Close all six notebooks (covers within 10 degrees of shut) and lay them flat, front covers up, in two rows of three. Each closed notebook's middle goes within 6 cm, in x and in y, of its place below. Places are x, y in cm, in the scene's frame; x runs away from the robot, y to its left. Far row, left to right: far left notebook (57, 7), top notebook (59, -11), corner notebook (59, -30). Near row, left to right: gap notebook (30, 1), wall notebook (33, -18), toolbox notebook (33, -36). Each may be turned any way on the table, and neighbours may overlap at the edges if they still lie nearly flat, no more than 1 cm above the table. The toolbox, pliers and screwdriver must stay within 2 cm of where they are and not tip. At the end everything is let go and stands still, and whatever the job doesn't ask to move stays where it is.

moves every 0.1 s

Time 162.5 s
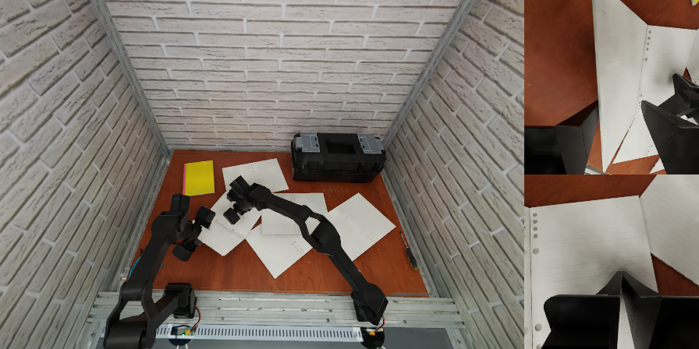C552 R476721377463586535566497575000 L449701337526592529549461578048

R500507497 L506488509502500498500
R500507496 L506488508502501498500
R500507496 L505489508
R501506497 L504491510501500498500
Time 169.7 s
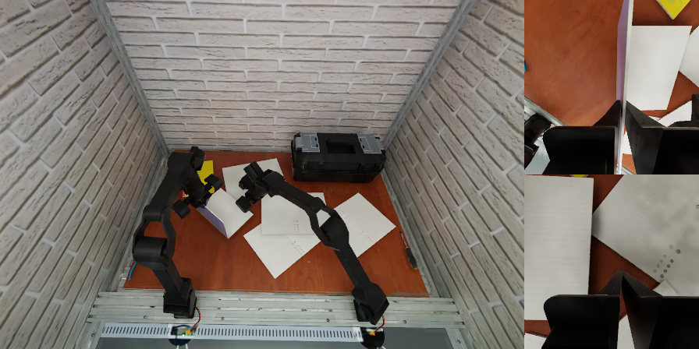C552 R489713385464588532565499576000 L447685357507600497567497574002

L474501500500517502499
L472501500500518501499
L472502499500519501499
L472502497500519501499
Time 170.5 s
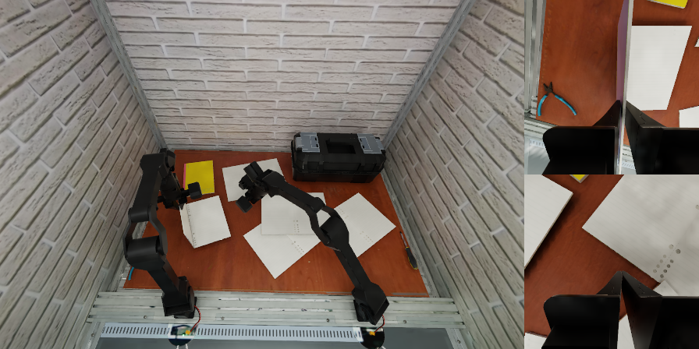C552 R489713385464588532565499576000 L425686355503600496595499531002

L481501495499513501499
L484501495499511501499
L489501497500508500499
L493501498500505500499
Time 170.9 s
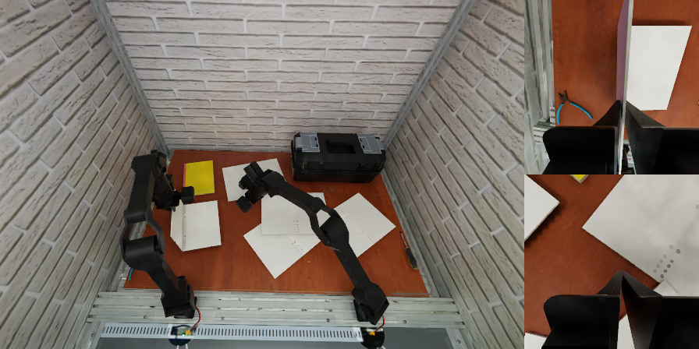C552 R489713385464588532565499576000 L419686354502600495598499518002

L498500499
hold
hold
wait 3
R503500504501500499500 L500505500
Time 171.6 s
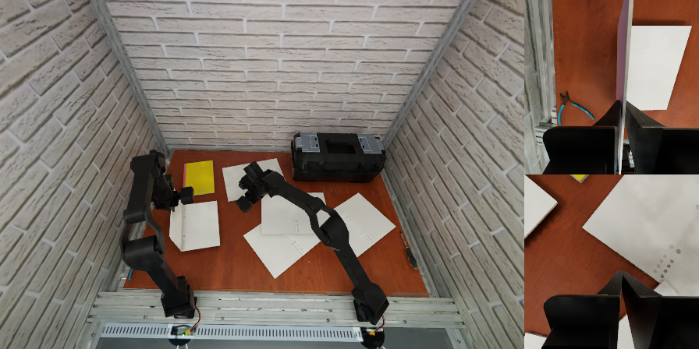C552 R489713385464588532565499576000 L419687354502600495599499517002

R505500508502501500500 L500510499
R506500509 L500511499
R506501508 L500507500
R505500507501501500500 L500505500
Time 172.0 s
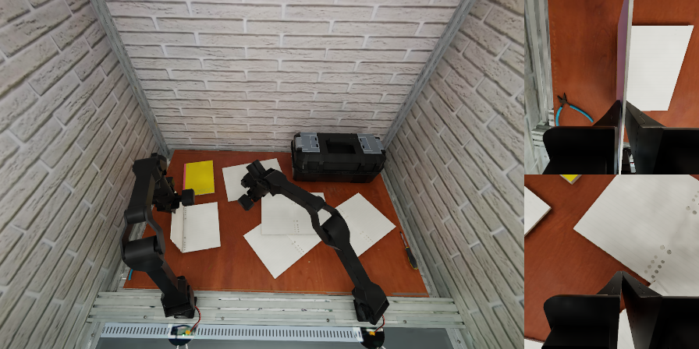C552 R491713388465587534566498575000 L419690354502600495599499517002

R505500507 L500504500
R503500504 L500503500
R503501504501501499500 L503502500499500502499
R503500505 L505502500499499504499
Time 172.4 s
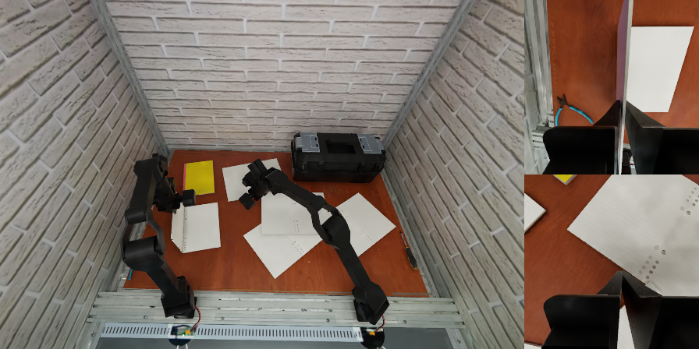C552 R492713390465587536567496574000 L420691354500600495599501517002

R504500505 L505502500499499505499
R503500504501501500500 L505502500499500504499
R503501504 L504502500499500503499
R503501504 L504502501499500503499
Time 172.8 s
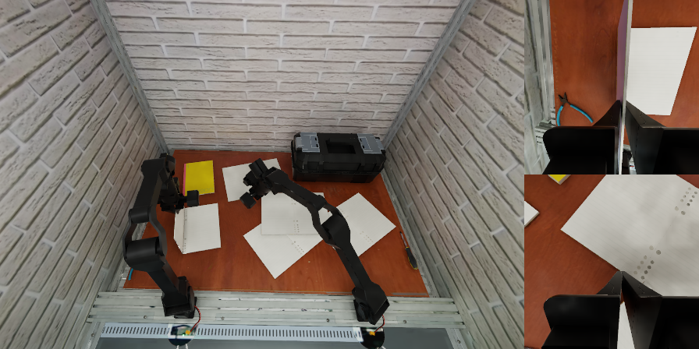C552 R493714392466586537567496574000 L421691354494600494598507517002

R503499503 L503502501
R502499503 L503501500499500503499
R503501504501501500500 L504501500498499503499
R503501504 L504501500499499504499
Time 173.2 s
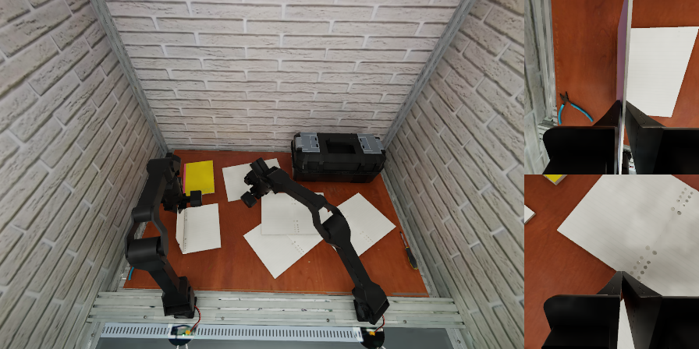C552 R494714393466586537568495573000 L423691354490599493598511517002

R503500504 L504501500499500504499
R503499504 L504502500499500504499
R503499504501501500500 L504501501499500504499
R503501504 L504502500499500504499
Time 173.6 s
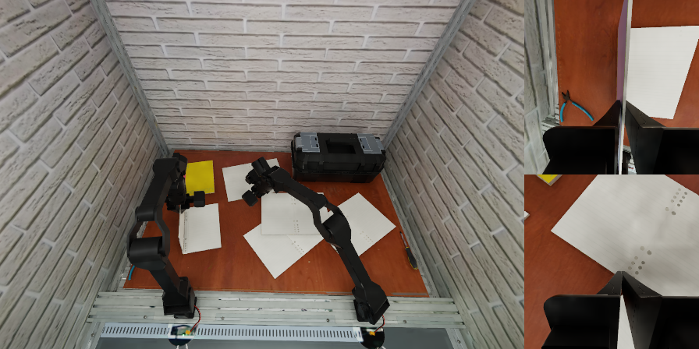C552 R495714394466586538568495573000 L424691354485599492597516517002

R502502502 L502501500
hold
hold
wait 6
R503500504501501500500 L500501500499500500540
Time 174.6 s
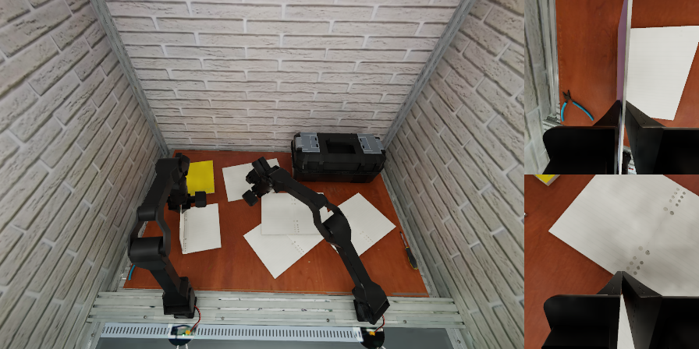C552 R496714395466586539569494572000 L425691355483598492597518517002

R506501508 L500501500499500500540
R508500512502502500500 L506498501500500500538
R509500513502502500500 L512494502501500500516
R509500513502502500500 L515493502
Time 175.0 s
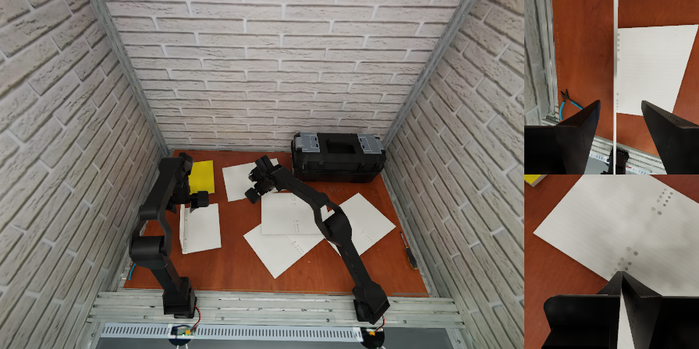C552 R498714399467585541570493571000 L427691355483598492597518516048

R508501512502502501500 L514493501
R505500507 L509496500
R505500507501501500500 L509501501501500498500
R506500510502501499500 L511504502501500497500
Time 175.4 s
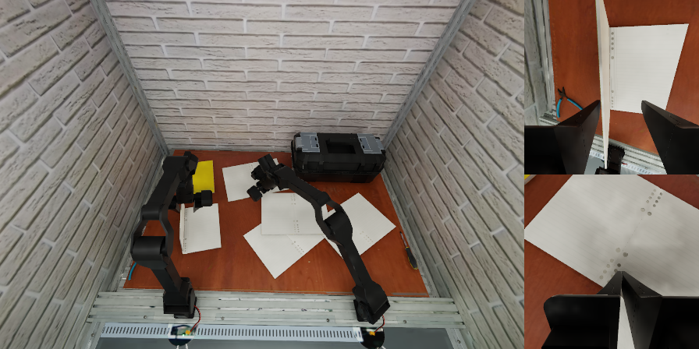C552 R501715402467584543572492569000 L431690355483598492597518517048

R509500513502502500500 L514505503501500496500
R509501513502502500500 L515505503500500496500
R508500512502502500500 L514505503500500496500
R508500512502502500500 L513506503501500496500
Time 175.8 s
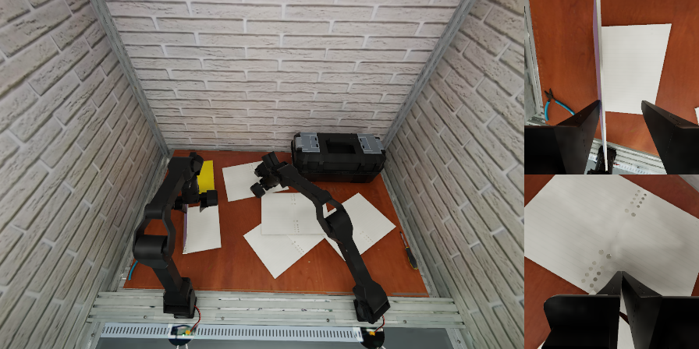C552 R505715407469583547574490567000 L437692356489599493598512517048

R508500512502502500500 L513507502501500496500
R508500513503502500500 L513508502501500496500
R509500513503502500500 L513508503501500496500
R506500509 L509506502
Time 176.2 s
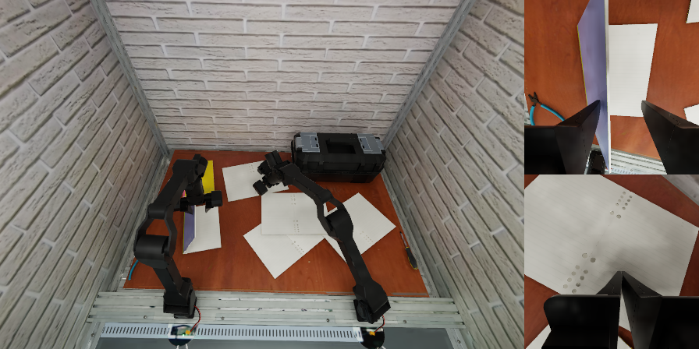C552 R508716412471581550575488564000 L442695357494600494598507517048

R503500505 L509507502500500497500
R502499504 L510509502500500497500
R502501503 L511511502501500496500
R502500503501501500500 L512511502501500496500
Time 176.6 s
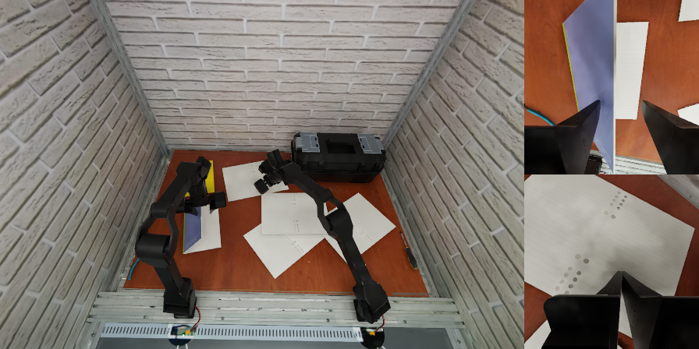C552 R509716414471581551576487564000 L445699357498600495599503517048

R500499502 L508508501500500497500
L506508501500500497500
R500498500 L507510502501500496500
L508513502501500496500
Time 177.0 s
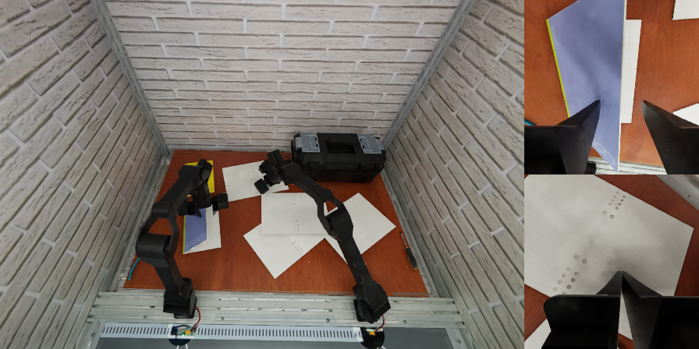C552 R510716414471581551576487564000 L448703358503600496598498517048

L509513502501500496500
L506508501
L505508500500500497500
L506511501501501496500
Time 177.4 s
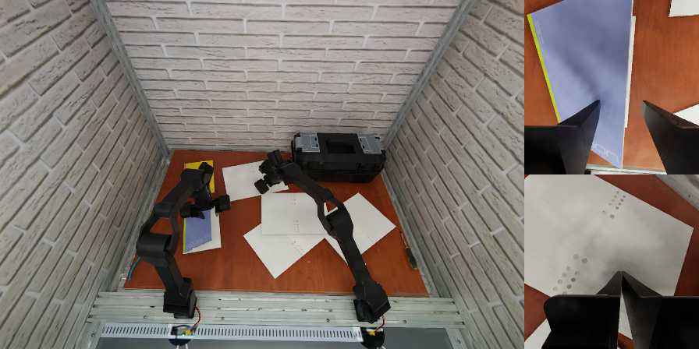C552 R510716414471581551576487564000 L450707358507600497598494517048

L507514502501501496500
L507513502501500496500
L506513501
L505514501
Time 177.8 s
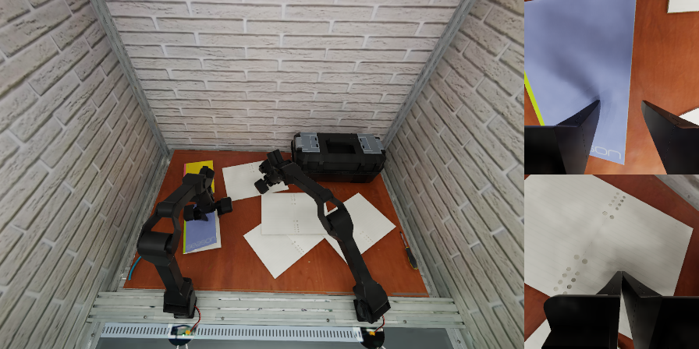C552 R510716414471581551576487564000 L453712358511599498598489517048

L505514501
L504513501
L503509500
L502508500
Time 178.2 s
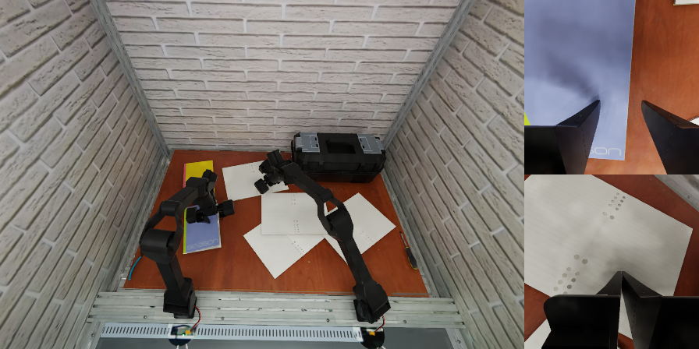C552 R510716414471581551576487564000 L454716358511599498598489517048

L502509501
L502510501
L501506500
L500505499
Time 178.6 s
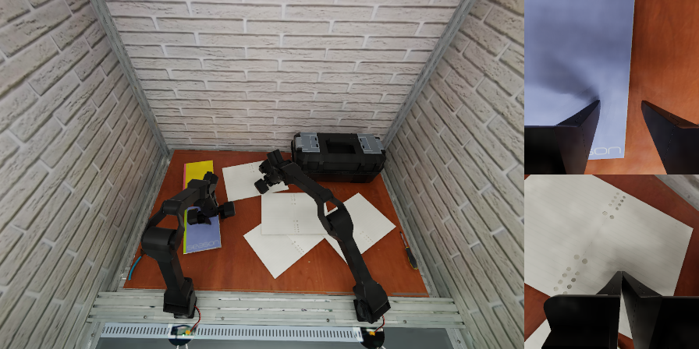C552 R510716414471581551576487564000 L454720358511599498598489517048

L501505500
L501501500
L501496500
L501494500
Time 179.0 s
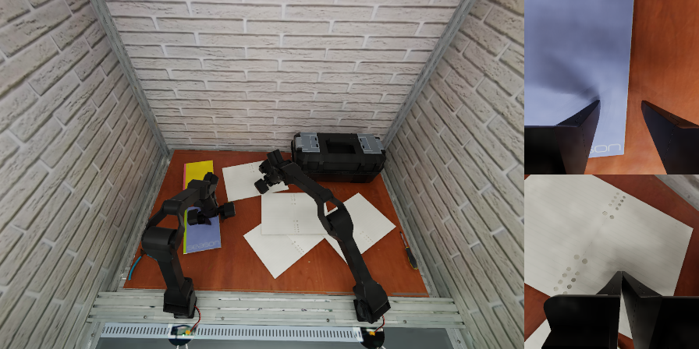C552 R510716414471581551576487564000 L454720358511599497598489517048

L500495501
L500495501
L500495501
L501495501
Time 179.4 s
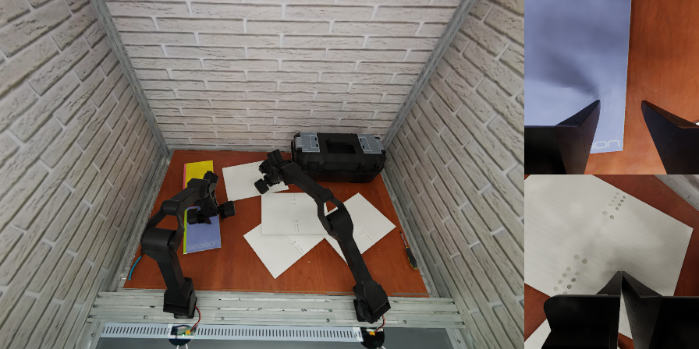C552 R510716414471581551576487564000 L454718358511599497598489517048

L501494501
L501495500
L500495501
L500495501
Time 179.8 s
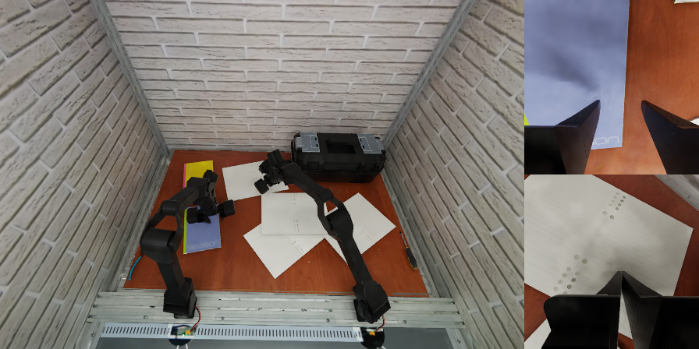C552 R510716414471581551576487564000 L454716358511599497598489517048

L500494501
L501494501
L501495501
L500497501
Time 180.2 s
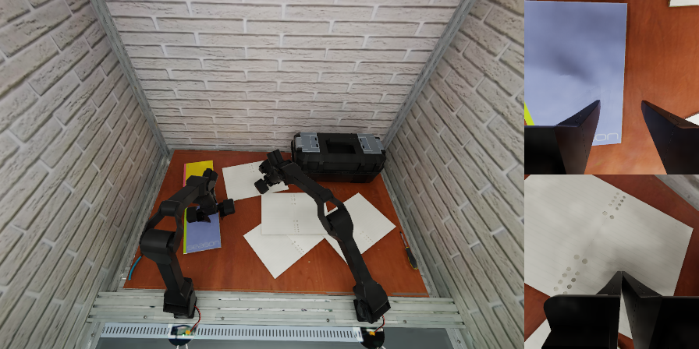C552 R510716414471581551576487564000 L454715358511599497598489517048

hold
hold
hold
L501499504
L504498516501499498500
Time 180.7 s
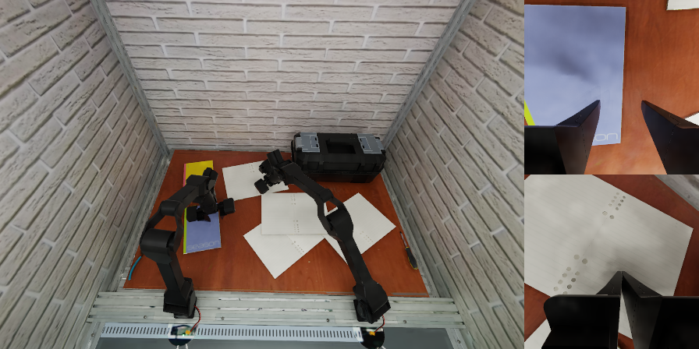C552 R510716414471581551576487564000 L455714360512599498598489517048

L506497531503498497500
L508497545505497495500
L509497554506497494500
L509499558507497494500
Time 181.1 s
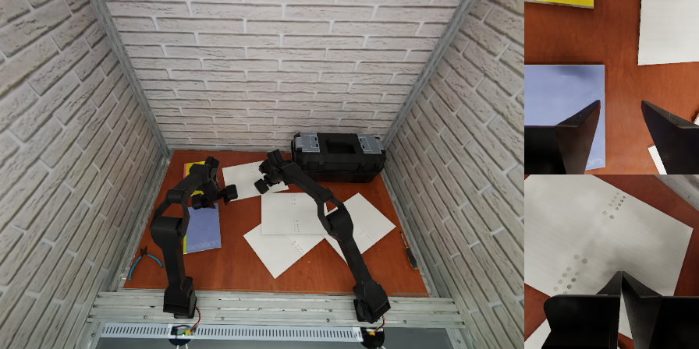C552 R510716414471581551576487564000 L458713378518598505596481519048

L510500560508497494500
L509502557507497493500
L507503551506497494500
L505504543505498495500
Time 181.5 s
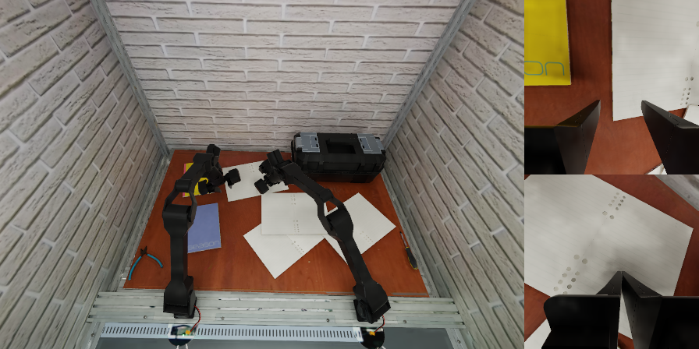C552 R510716414471581551576487564000 L462715400526595515593471521048

L504505532504498496500
L503503519503499497500
L501501507
hold
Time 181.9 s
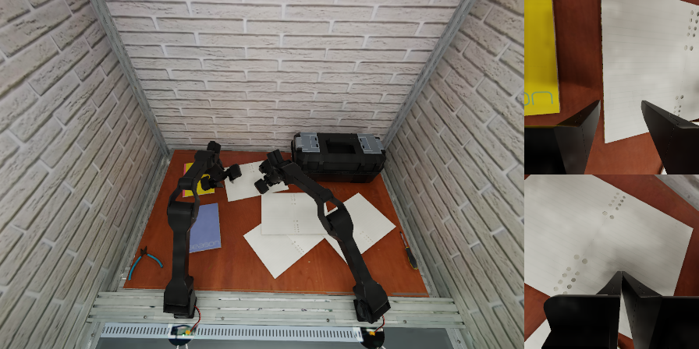C552 R510716414471581551576487564000 L463716406529594518592468522048

hold
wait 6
R500503501 L501503501
R501506502 L502505501
R501507502 L501506501
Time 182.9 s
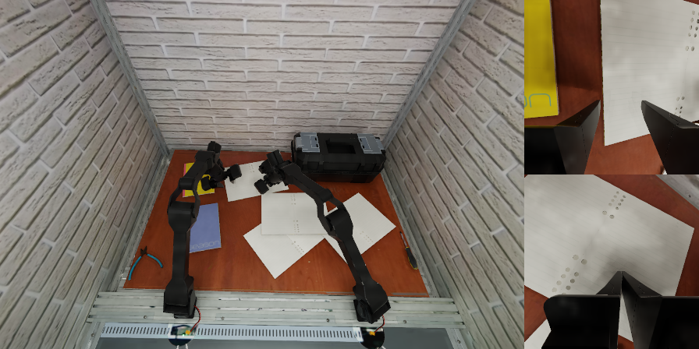C552 R510717414471581551576487564000 L463717407529594518592467522048

R502508501 L501506501
R502506501 L502504501499500500500
R501507500 L501504500
R500505499 L500502500
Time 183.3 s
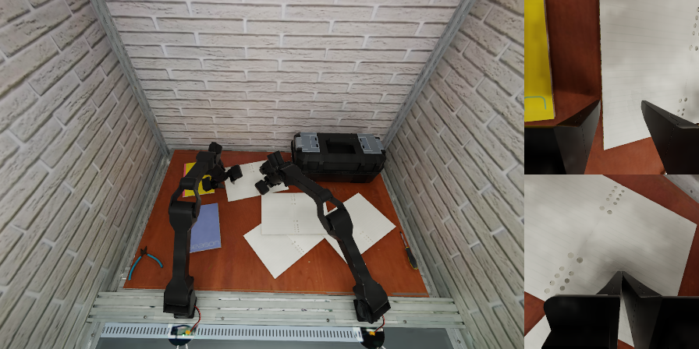C552 R510719415471581552576487563000 L464719407529594517592468522048

R500505499 L499504500
R500505499 L499504500
R500505500 L500503500
R499506500 L500502500
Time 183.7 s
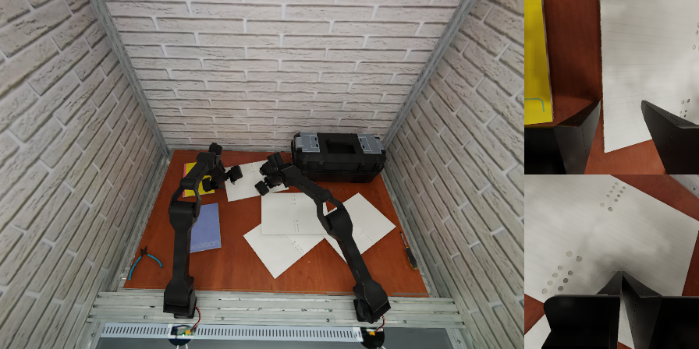C552 R510721415471581552576487563000 L464720407529594517592468522048

R500506499 L500503499
R501505500 L500504499
R501506500 L500503499
R500503500
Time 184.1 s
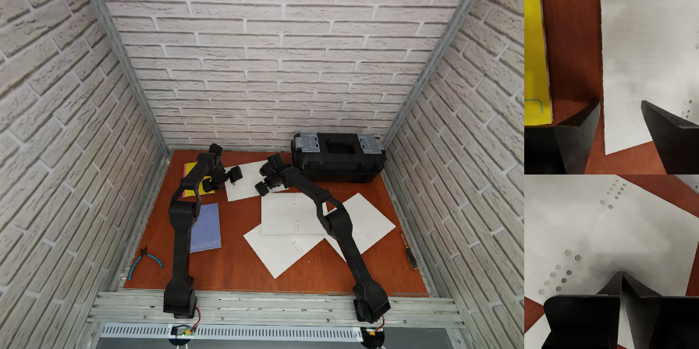C552 R510722415471580552576487563000 L464721407529594517592468522048

R500505499 L500501500
R500508499 L500502500
R501508498
R501506499
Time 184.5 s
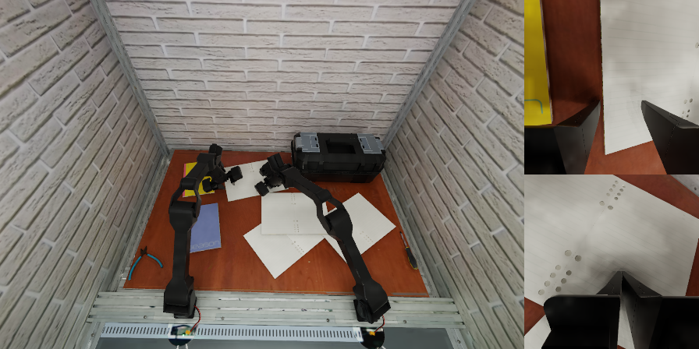C552 R510722415471580553576487563000 L464721407529594517592467522048

R502506499
R500506498
R501506498
R500506498
R501506498
R500504498
R501504499
R501505499
R501505499
R501504499
R501504499
R500505498
R501505499
R501505499
R501504498 L500501500
R500505498 L500502500
R500505499
R500504499
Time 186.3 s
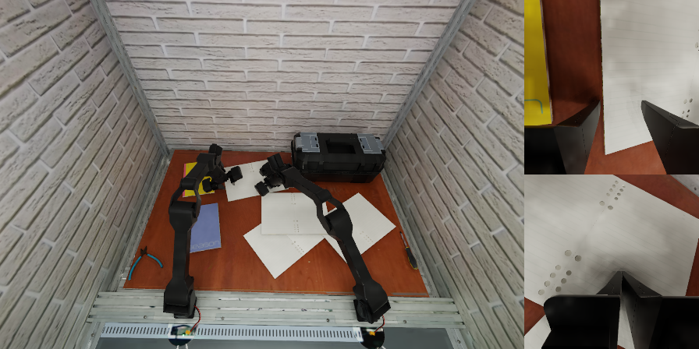C552 R510722415471580553576487563000 L464721407529594518592467522048

R501504499
R500505498
R501504499 L500502499
R501504499 L500502500
R501505499 L500502500
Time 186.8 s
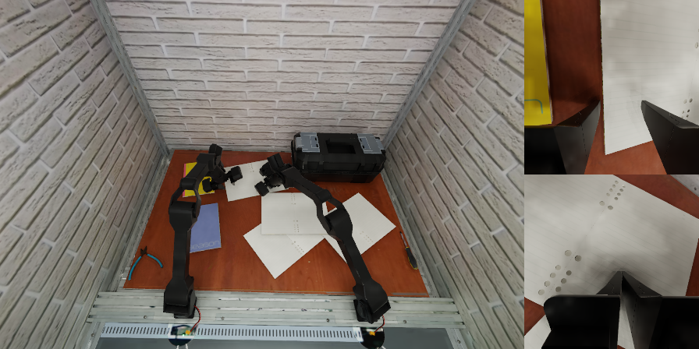C552 R510722415471580553576487563000 L464721407529594518592467522048

R501503499 L499502500
R501503499 L500502500
R500504499 L500502500
R500503499
R501504499
R501503499
R500503499 L500502500
R501504499
R501503499
R501503499
R501503499
R501505499 L499500501
R500505499 L499498501
R500506498 L501498502
R501506499 L502499501
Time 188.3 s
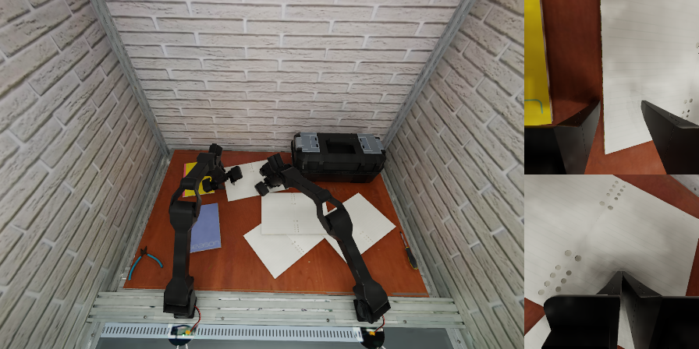C552 R510722415470580553576487563000 L464721407529594517592468522048

R500505499 L503500502
R501506499 L503499502
R501505499 L504499502
R501505499 L505498502
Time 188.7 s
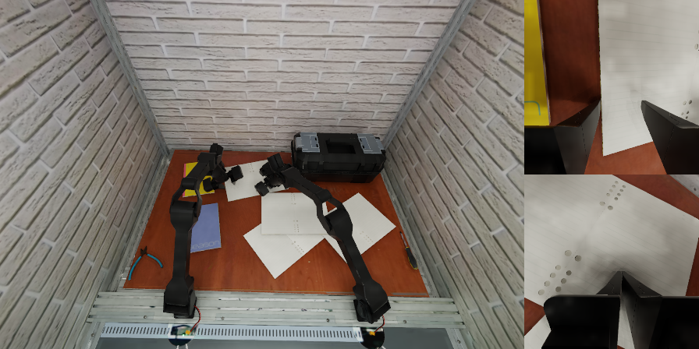C552 R510722415470580553576486563000 L464721408529594517592468522048

R501505499 L505498502
R501505499 L506498502
R501505499 L506496501
R501506498 L506493501
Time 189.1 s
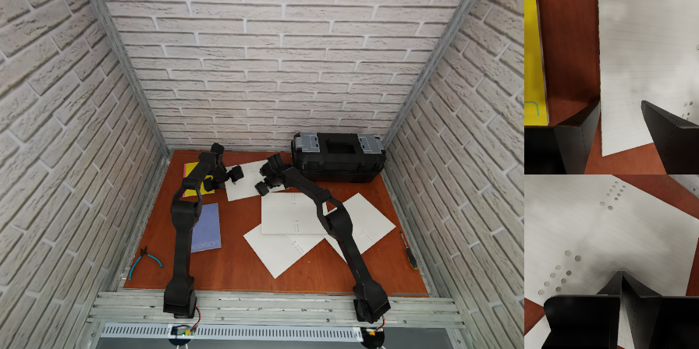C552 R510722416470579553577486563000 L464721408527595517592469523048

R500506498 L506490501
R501506499 L505487502
R501505498 L506485502
R500505498 L506486501
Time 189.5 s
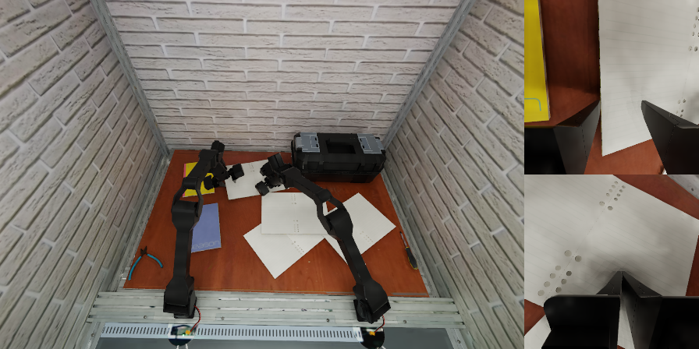C552 R511722416471579554577486563000 L465718408527595517592470523048

R499506497 L500490499
R499506497 L493495498
R499506497 L493496497
R500506497 L494500498
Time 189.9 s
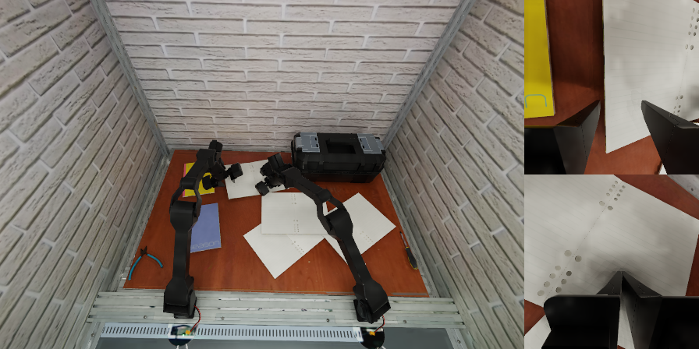C552 R511722416471579554577486562000 L464716407529594516592468523048

R499505497 L495503499
R499505498 L498507500
R499505498 L500510500
R499505498 L503506502
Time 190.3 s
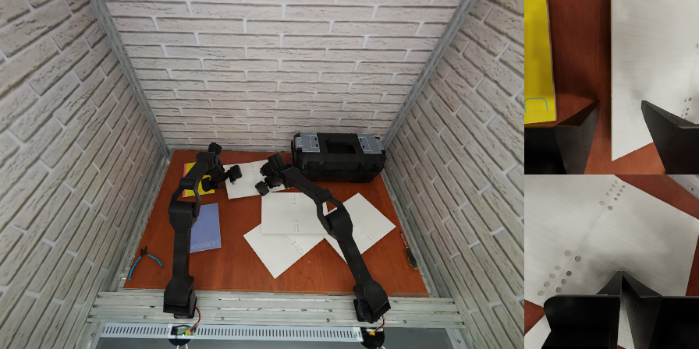C552 R511722416471579553577486563000 L463719407529594517592468522048

R500505497 L505502502
R499505498 L506497503
R499505498 L506496502
R500505497 L504495502
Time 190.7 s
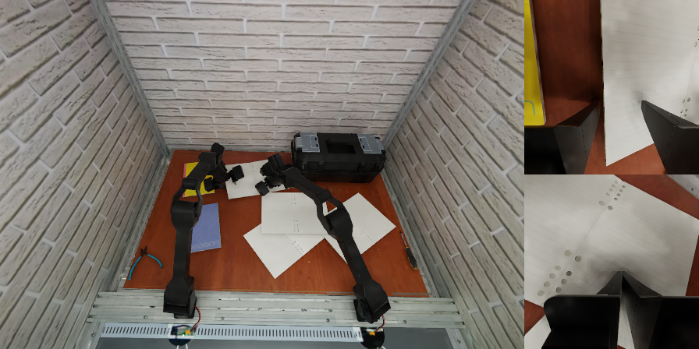C552 R511722416471579553577486563000 L465720408529594517592468522048

R500506497 L503491502
R499506498 L503488502
R500506497 L502488502
R499505498 L503485502504498499500
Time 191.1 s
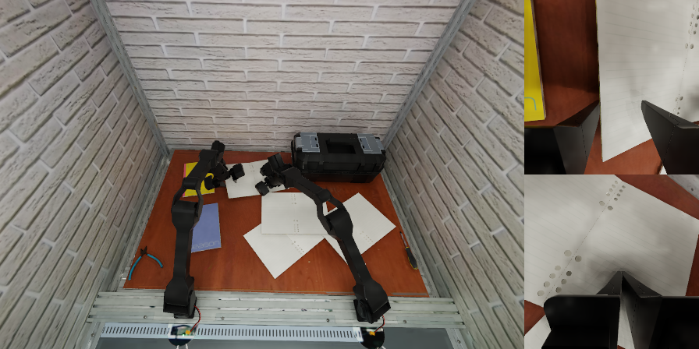C552 R511722416471579554577486562000 L466717408529594517592468522048

R500506497 L504483503507497498500
R499505498 L505482502508497498500
R499506497 L506481503509498498500
R500505497 L505485502507499498500
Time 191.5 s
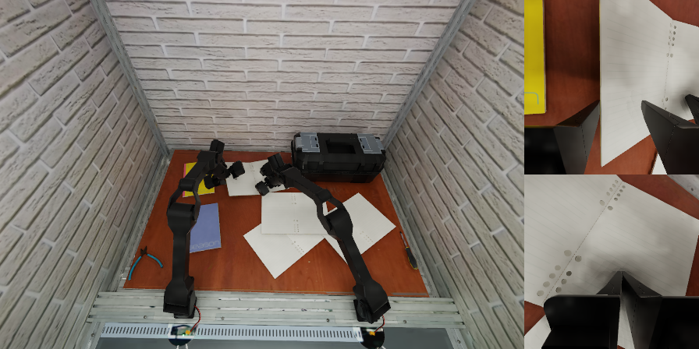C552 R511722416471579554577486562000 L467712409529592527590464523048

R500505497 L506486502507499498500
R499506497 L508484502508498497500
R499505498 L508482502509497497500
R499505498 L508483502509497497500
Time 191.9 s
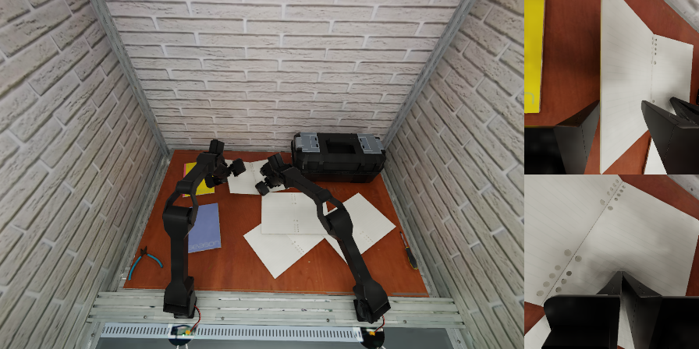C552 R511722416471579554577486562000 L469706409531587538588459522048

R500505497 L507488501506498498500
R500506497 L507489501506498498500
R499506497 L507488501506498498500
R499505498 L508487501506498498500
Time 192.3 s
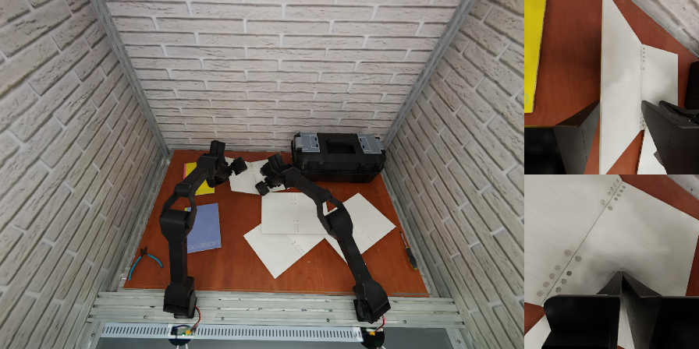C552 R511722416471579554577486562000 L470703410531583546587455522048

R499505498 L508489501505499498500
R499504498 L507490501505499498500
R500505497 L507491501505499498500
R499505497 L506493500504499499500
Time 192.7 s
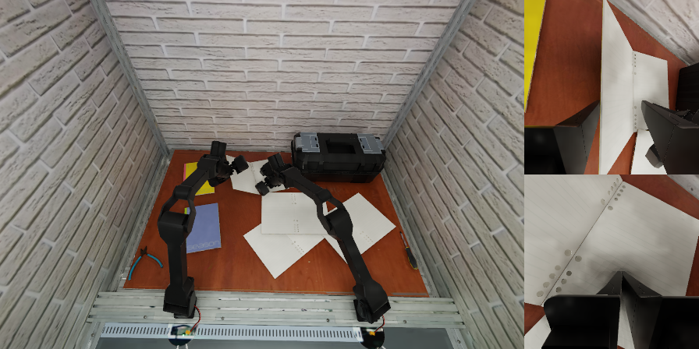C552 R511722416471579554577486562000 L472699410531580552585453521048

R498506496 L507494500503499499500
R500506497 L507495500503499499500
R499505498 L507496500503500499500
R499506497 L508496500502500499500
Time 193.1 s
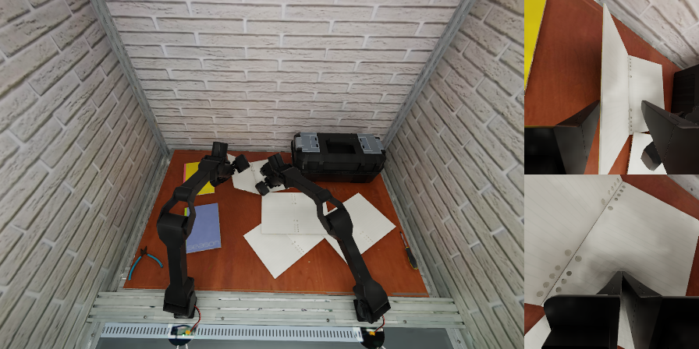C552 R511722416471579554577486562000 L474698411531577555585451521048

R500505497 L508496500502500498500
R500506497 L504494501503499499500
R500506497 L503494501503499499500
R499505497 L503494502503499499500
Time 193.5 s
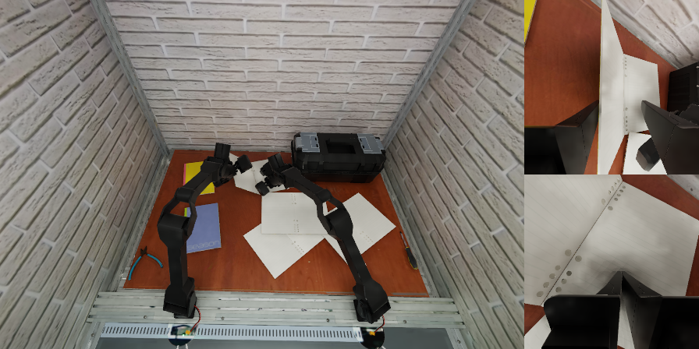C552 R511722416471579554577486562000 L476698411532575557584449520048

R499505497 L504495501502499499500
R499505497 L504495501502499499500
R499505498 L504493501503499499500
R498505497 L504494501503499499500
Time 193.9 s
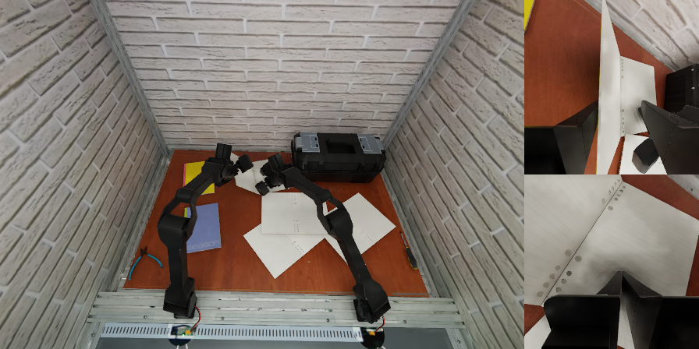C552 R511722416471579554577486562000 L478697411532573560583448520048

R499505498 L503494501503499499500
R500506497 L502495500
R500505497 L500496500
R500505497 L500497500
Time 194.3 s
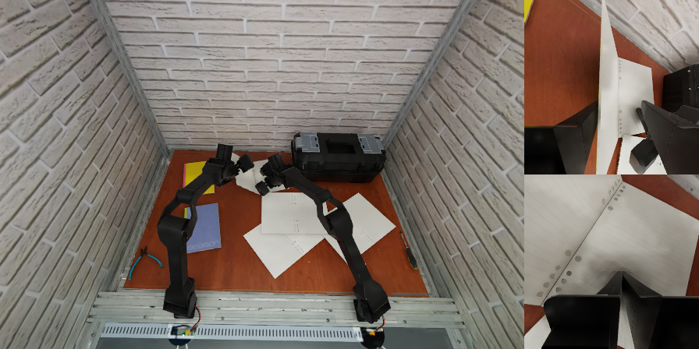C552 R511722416471579554577486562000 L478696411532572561582447520048

R499505498 L500496500
R499505498 L500497500
R499505497 L499497501
R500506497 L501498501
R499506497
